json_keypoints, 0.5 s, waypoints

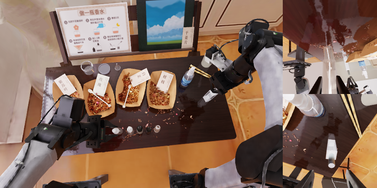R 327 -320 141, 4 3 -100, 44 -90 -1, 56. L 201 64 83, 7 -67 -73, 99 -5 14, 24. Camera 99 -27 701, 36 -2 -93, -7 -100 0
{"right": {"points": [322.2, -323.4, 260.4, 310.0, -286.0, 140.8, 343.8, -354.2, 140.3]}, "left": {"points": [192.1, 145.1, 170.8, 222.5, 63.1, 85.7, 179.0, 65.2, 79.5]}}

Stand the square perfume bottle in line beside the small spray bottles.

{"right": {"points": [322.3, -323.4, 260.4, 310.1, -286.2, 140.8, 343.7, -354.0, 140.2]}, "left": {"points": [187.0, 148.8, 165.6, 215.5, 71.3, 76.9, 182.8, 71.3, 72.6]}}
